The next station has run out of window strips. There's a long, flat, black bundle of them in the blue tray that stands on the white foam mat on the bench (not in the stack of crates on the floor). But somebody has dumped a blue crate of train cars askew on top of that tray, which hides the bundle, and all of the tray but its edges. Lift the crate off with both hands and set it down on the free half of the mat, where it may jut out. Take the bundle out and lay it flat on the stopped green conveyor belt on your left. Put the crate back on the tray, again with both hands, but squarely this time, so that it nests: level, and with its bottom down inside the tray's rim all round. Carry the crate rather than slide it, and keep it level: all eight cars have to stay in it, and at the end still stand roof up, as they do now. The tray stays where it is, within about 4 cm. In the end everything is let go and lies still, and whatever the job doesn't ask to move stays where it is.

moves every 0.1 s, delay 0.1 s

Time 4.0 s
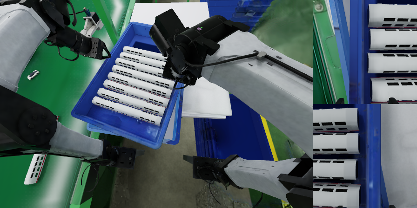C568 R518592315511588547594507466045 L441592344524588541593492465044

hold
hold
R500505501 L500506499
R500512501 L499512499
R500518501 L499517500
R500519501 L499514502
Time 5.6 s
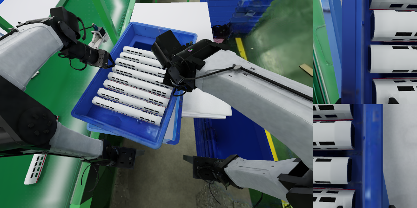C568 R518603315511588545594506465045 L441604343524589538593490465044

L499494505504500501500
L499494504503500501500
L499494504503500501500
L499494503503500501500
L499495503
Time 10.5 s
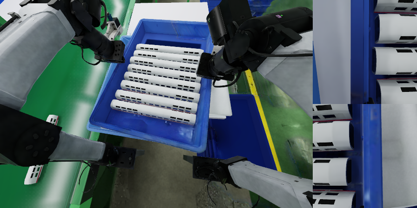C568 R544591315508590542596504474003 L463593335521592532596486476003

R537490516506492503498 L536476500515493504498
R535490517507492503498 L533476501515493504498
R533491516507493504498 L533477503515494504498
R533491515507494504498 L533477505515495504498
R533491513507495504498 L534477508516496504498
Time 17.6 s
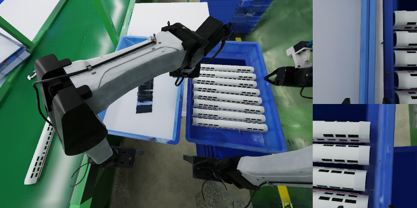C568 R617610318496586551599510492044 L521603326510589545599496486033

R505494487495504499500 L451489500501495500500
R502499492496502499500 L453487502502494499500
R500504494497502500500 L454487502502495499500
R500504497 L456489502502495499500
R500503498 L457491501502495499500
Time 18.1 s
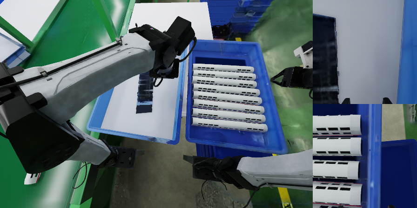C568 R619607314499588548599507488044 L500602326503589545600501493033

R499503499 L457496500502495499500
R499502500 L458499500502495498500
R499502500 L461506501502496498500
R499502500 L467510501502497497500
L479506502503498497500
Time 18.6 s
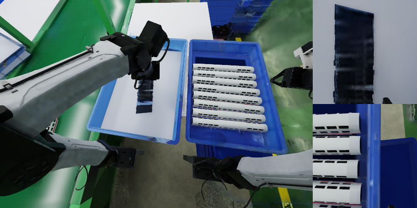C568 R619608314499588547599508487044 L484606326498590545600504498033

L488506503503498496500
R501499502 L494505504504498496500
R501499502 L494507503503498496500
L494506502503498496500
L496500503503498496500
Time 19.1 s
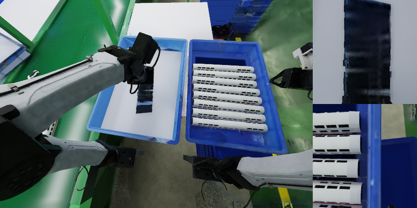C568 R618608314499588547599508487044 L479613326497590544600505498033

L497498503503498496500
L498498503503497496500
L498501502503497496500
L497503501502497496500
L497503501502497496500
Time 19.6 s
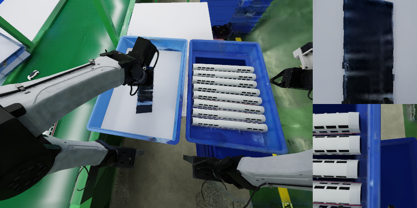C568 R619608314499588547599508487044 L479616326498589545600504497033

L498500502502497496500
L498498501502497496500
L498496502502497497500
L498496501501497497500
L498495500501497497500
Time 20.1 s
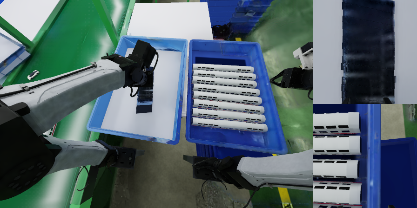C568 R619608314499588547599508487044 L479618327498589546600503497033

L498496500501497497500
L498496500501497497500
L499496500501498498500
L500496500
L500498500
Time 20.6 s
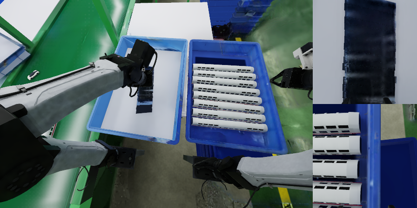C568 R619608314499588547599508487044 L478617327499588547600502499033

hold
hold
hold
L500506499500500500540
L501511499500501500540
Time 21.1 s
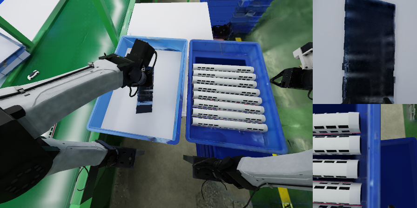C568 R619608314499588547599508487044 L478617327499588547600501500052

L502520499500502500540
L503524500500503500522
L504520501500503500512
L505520502
L505520503
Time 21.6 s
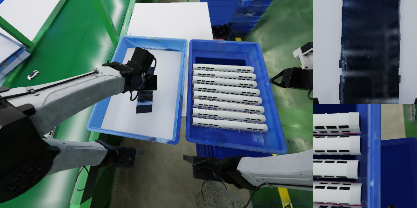C568 R619608314499588547599508487044 L478623326501588547600500499094

L504521502
L503520501
L503518501
L503517501
L503515500
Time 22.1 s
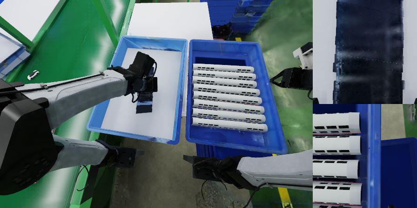C568 R619608314499588547599508487044 L478627326501588548600499499094

L502515500499502502500
L502515499499502502500
L502515499498502502500
L501515499498502502500
L501512500498502502500
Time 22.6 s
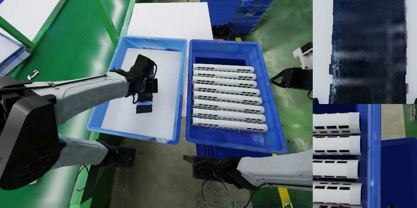C568 R619608314499588547599508487044 L478630326501588548600499499094

L502511499498502502500
L502510498498502502500
L501509498498502502500
L501509498498502502500
L501509498498502502500
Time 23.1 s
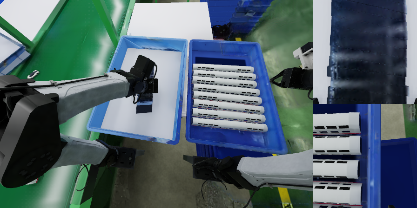C568 R619608314499588547599508487044 L479630326501588548600499499094

L501508498498502502500
L500506498
L500502499
hold
hold
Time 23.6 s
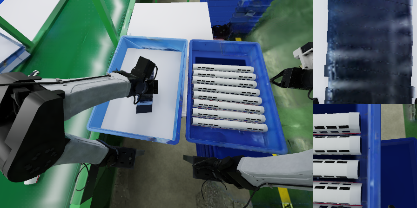C568 R619608314499588547599508487044 L478633326500588547600501498094

L500501500
L500503500
L500503500
L500503500
L499503499
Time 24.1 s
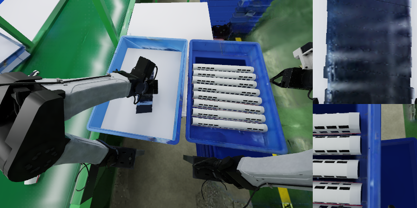C568 R619608314499588547599508487044 L478633326501588547600500498094

L499503499
L499503498
L500503498
L499503498
L499503498
L499503498
L499503498
L499502498
L499502498
L500502498
L500502498499500500460
L499501498499500500460
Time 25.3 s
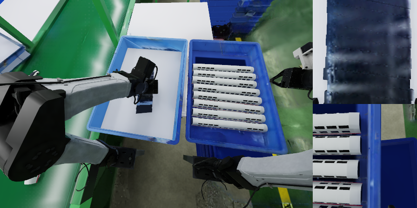C568 R619608314499588547599508487044 L478633327500588548600501498084

L500501497498500500460
L500501497498500500460
L500501497498500500460
L499500498499500500460
hold
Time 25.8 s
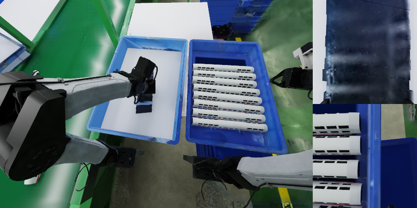C568 R619608314499588547599508487044 L478633327500588548600501498069

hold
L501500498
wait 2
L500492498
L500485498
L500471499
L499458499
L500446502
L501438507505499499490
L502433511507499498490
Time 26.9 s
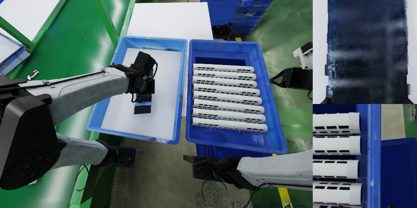C568 R619608314499588547599508487044 L478624324500591541600502497035

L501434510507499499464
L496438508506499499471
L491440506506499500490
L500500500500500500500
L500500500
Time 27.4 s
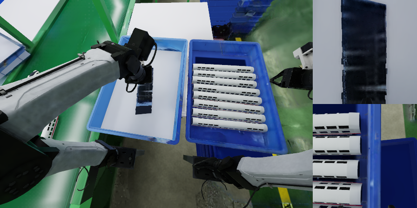C568 R619608314499588547599508487044 L479609325501591541600501497000

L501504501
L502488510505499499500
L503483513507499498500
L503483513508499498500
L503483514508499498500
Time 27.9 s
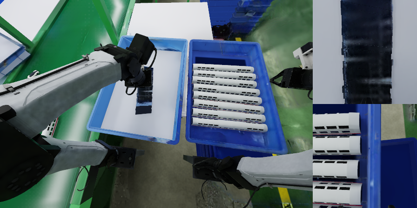C568 R619608314499588547599508487044 L478614321499594535600502496000

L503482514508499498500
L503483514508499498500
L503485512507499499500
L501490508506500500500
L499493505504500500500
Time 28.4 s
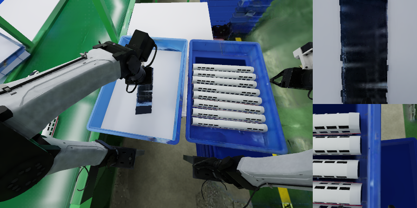C568 R619608314499588547599508487044 L479611324500592539600501497000

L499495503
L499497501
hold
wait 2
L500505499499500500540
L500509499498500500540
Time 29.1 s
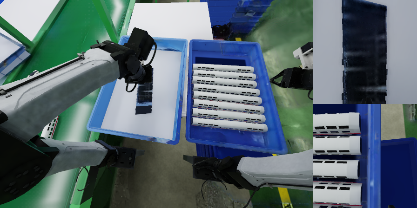C568 R619608314499588547599508487044 L479610325500591542600501497014

L499518498492500500540
L499527497485500501540
L498536496479500501540
L498539494475500501528
L498537489477501500512
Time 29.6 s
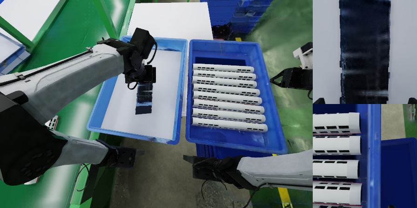C568 R619608314499588547599508487044 L478616327499595531600501498090

L499534487479501500500
L500531487485501500500
L500529489489501500500
L499527490492501500500
L498528490493501500500
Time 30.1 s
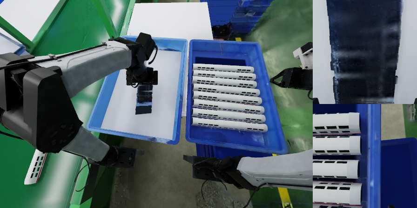C568 R619608314499588547599508487044 L479623327500598520600501498093

L497529489492501500500
L497528490493501500500
L497525491493500500500
L497523490493500500500
L497523490493500501500
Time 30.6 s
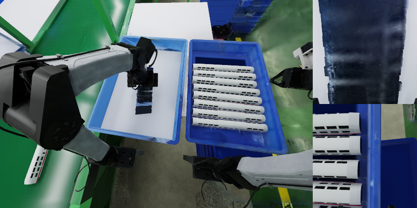C568 R619608314499588547599508487044 L479627326500598519600500498093

L497524489493500501500
L497524489493500501500
L497524488493500501500
L496524488493500501500
L496524488493500501500
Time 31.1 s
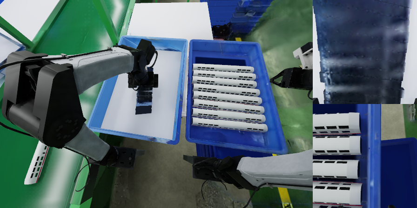C568 R619608314499588547599508487044 L479630327501598519600500498093

L497522489493500501500
L497520489493500501500
L497518489493500501500
L496517488493500501500
L496517487493500501500
